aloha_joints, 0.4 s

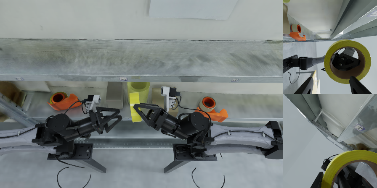R joints 82 40 27 33 14 54, 76 -20 379, 37 88 31, 58 5 -81, 24. L joints -84 23 22 4 -15 -89, 78 55 301, 37 -93 5, -3 4 100, 60. Camera -165 -22 869, 51 -2 -86, 0 -100 2
[-1.462, 0.408, 0.385, 0.077, -0.258, -1.551, 0.65, 1.438, 0.702, 0.471, 0.574, 0.252, 0.936, 0.26]

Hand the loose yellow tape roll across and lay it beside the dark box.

[-1.441, 0.578, 0.370, 0.260, -0.256, -1.572, 0.65, 1.438, 0.702, 0.471, 0.572, 0.252, 0.936, 0.00]
